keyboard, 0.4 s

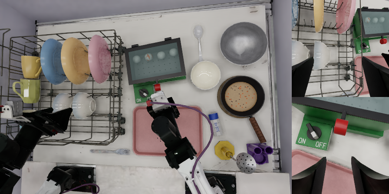R -84 765 40, -30 53 79, 93 -1 36, 46. L -407 570 8, 17 51 85, 96 -29 -2, 89. Camera 876, -19 98 8, 98 19 0

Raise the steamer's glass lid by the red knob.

R> a15 r27 w16 e6 j1
